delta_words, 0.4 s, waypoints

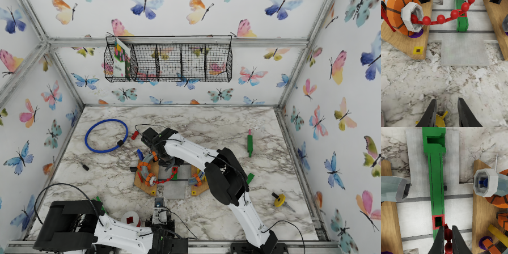R -62 801 455, 16 95 28, 99 -15 -4, 12. L -104 844 251, 0 62 78, 100 -1 0, 29. Camera 883, 0 78 63, 100 0 0

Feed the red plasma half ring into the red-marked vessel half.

R left 1 down 16 near 14 tipnear 2 cw 10 tipright 1 close 2 L right 0 tipaway 0 open 1
